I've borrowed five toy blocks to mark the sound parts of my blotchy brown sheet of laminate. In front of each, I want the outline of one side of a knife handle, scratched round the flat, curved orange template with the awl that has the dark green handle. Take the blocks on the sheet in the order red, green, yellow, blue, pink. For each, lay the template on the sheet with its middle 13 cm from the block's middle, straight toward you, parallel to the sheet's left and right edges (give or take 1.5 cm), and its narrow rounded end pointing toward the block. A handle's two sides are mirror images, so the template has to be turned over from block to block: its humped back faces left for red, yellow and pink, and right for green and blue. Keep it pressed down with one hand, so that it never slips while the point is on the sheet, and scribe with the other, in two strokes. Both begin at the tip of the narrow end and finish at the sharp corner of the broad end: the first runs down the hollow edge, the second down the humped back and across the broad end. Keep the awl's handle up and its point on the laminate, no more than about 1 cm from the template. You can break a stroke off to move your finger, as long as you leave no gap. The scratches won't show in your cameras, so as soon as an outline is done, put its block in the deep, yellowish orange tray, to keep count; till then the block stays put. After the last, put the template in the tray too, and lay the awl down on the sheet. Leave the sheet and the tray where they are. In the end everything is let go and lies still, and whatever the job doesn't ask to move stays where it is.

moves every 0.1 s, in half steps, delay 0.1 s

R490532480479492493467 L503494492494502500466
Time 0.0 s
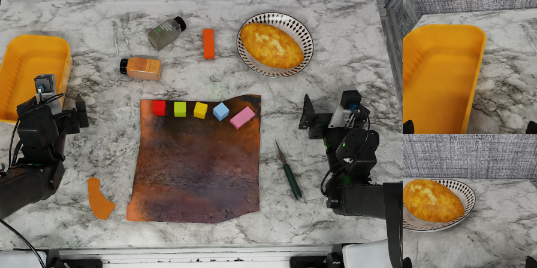C569 R574686344499517598600500501092 L416694346482543589598512515093

R479564461458482488467 L505486485487504502466
R462572430437464479483 L522480467475518504481
R448574409427450473500 L536472455468532506500
R437550392428434470500 L561472436461556508500
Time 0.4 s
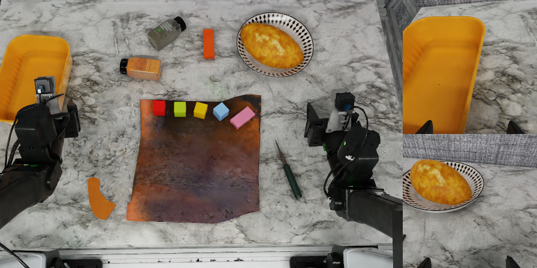C569 R571689339492531595599495510059 L417693342483549586598514511061

R433532387430426468500 L581482415453574508500
R432508389441422474500 L599486400453590508500
R431494392450420479500 L608484393456600504500
R432494399453422489500 L608476391465602499500
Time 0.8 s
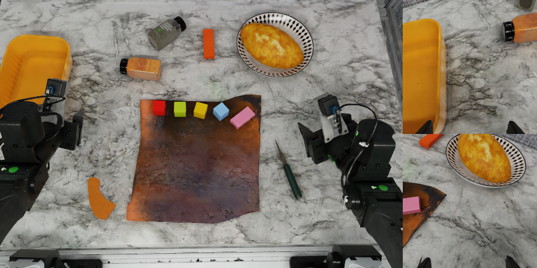C569 R563685328471553579589485543059 L428685332509561579595517476061

R431494403455422495500 L608468393471602492500
R434488413463426502500 L603466400476598484500
R437480418468430508500 L599466407480594477500
R446482427475440513500 L584476420485578476500
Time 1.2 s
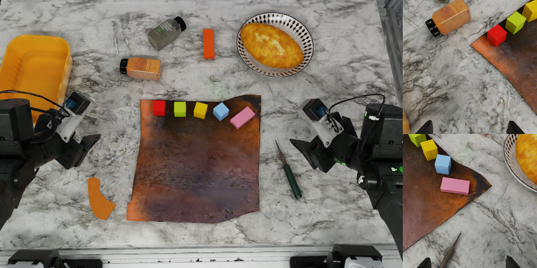C569 R555681319450567555568490573059 L442681320542570558574510434061

R454484436478450516500 L569484432487562477500
R469490460484468511500 L545486460492538485500
R482488484490484509500 L526480485499520489500
R490486492496492507500 L515478499503510492500
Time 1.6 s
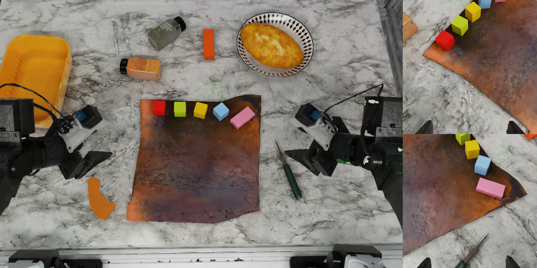C569 R550679314438569538552499586059 L450680312560570539555500416061

R492486493496494507500 L511480499502506494500
R492488491496496507500 L511482499500506494500
R492488491496496507500 L511482499500506494500
R491490489496496507500 L511482499500506494500
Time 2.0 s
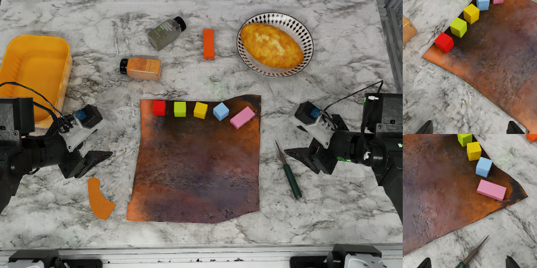C569 R549679315437569537550499586059 L450680312560570539554500416061

R493490489496496507500 L511482497500506494500
R494492492496498505500 L509486497502506494500
R496494492 L506492496
R497498495 L504498495
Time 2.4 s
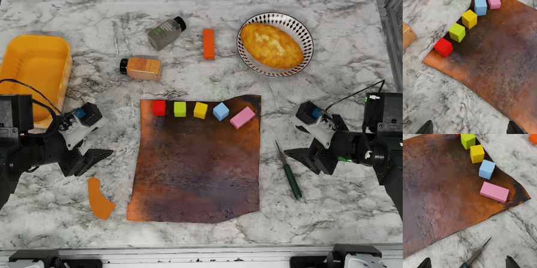C569 R549678314436568536549501587059 L451678313562568539553500415061

hold
hold
hold
hold
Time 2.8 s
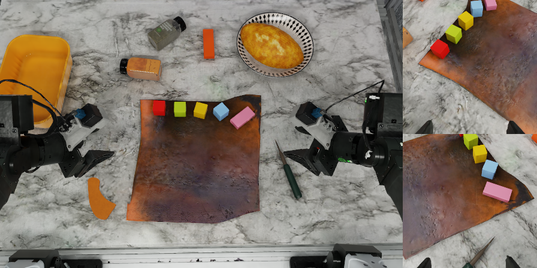C569 R548678313435568535549503587059 L451678312564568537551499414061

R509506497487512494484 L491506497487486502492
R519514494472526489484 L481510494471472505492
R530532485453542478491 L470524484453452509495
R540552475436554470500 L460538476439438513500
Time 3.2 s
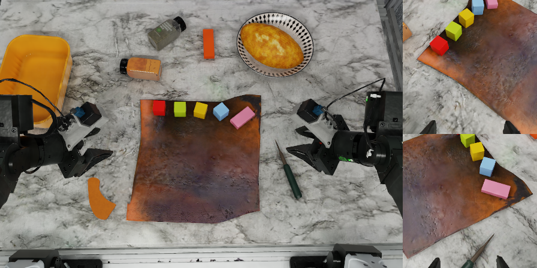C569 R550677313438570535554506584044 L451678311562570537556494417055

R544566468428566463500 L455552466429428518500
R549570466426572456500 L448556461425420523500
R549566468435576449500 L447554463430416527500
R549560472443576443500 L444552464435414531500
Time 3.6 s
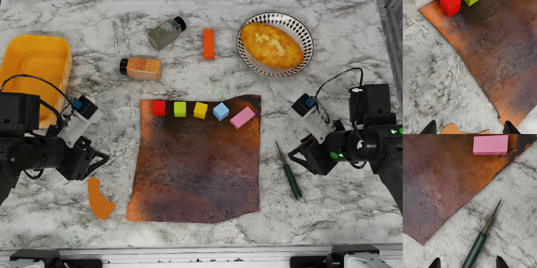C569 R553684310457588523575520563044 L447683307547583528578475442055

R544558475455572440500 L444550466442410535500
R541554478463566439500 L441548470447408539500
R530552474472548446500 L443548468454410544500
R522550472477532454500 L444550466461414548500
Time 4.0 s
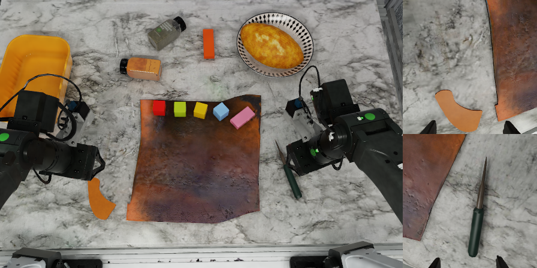C569 R554691306482598509591514538044 L443689303530594517594475477055

R516536476486516468500 L451548463468428546500
R512526483491506478500 L456546462473440544500
R513516487494502485500 L467540468478464533500
R512514489495500490500 L478534472482482523500
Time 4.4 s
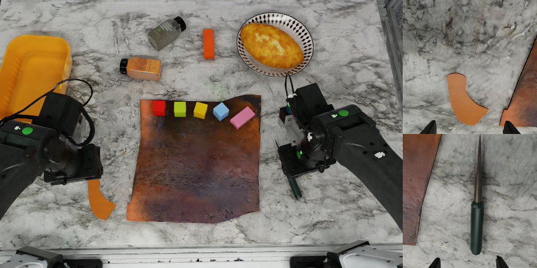C569 R554697304495600501596504529044 L440695299509599506599491514055

R514512490495500490500 L480526477488492517500
R514512490495500490500 L480520478491496514500
R514512490495500490500 L477516480493496515500
R514510490497500491500 L477516480493496515500
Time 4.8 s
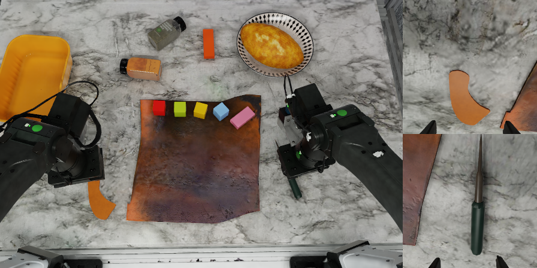C569 R553697304496600500596504529044 L440697299506600503598494517055

R513510492497500491500 L477516480493496515500
R511508491496500492500 L477516480493496515500
R509508492497500495500 L480512483494496511500
R506504494 L487508489496498507500
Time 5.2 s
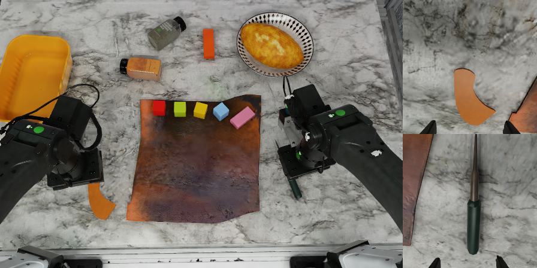C569 R555698303499600500596501529044 L438698297502600501598497518055

R503502497 L491504495
L496502499
hold
hold
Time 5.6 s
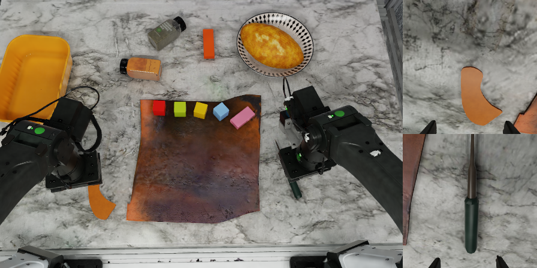C569 R555698302500600499596500529044 L437699296500600500598500519055

hold
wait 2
R494508513508502503500 L505508510505498497494
R489518526513502504500 L509518522512496496494
R488538530515504505500 L513538523515496494500
